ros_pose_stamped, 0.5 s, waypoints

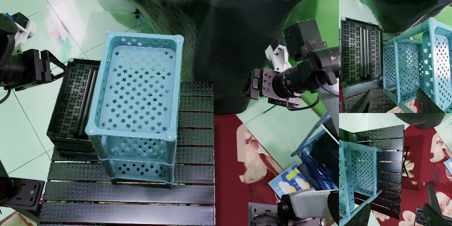R 230 -264 270, 21 38 -90, 7 -92 -38, 75. L 185 201 356, 46 -47 -75, -3 -86 52, 64. Camera -220 -93 988, 47 5 -88, 11 -99 0
right_pose: {position: {x: 0.2304, y: -0.2644, z: 0.2701}, orientation: {x: -0.975, y: -0.016, z: -0.110, w: 0.194}}
right_gripper: {position: 0.0748}
left_pose: {position: {x: 0.1855, y: 0.2013, z: 0.3558}, orientation: {x: 0.934, y: 0.050, z: 0.234, w: 0.264}}
left_gripper: {position: 0.0644}

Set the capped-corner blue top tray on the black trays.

right_pose: {position: {x: 0.2153, y: -0.1837, z: 0.2576}, orientation: {x: -0.953, y: -0.011, z: -0.058, w: 0.298}}
right_gripper: {position: 0.0660}
left_pose: {position: {x: 0.1670, y: 0.1198, z: 0.3748}, orientation: {x: 0.895, y: 0.108, z: 0.245, w: 0.357}}
left_gripper: {position: 0.0558}
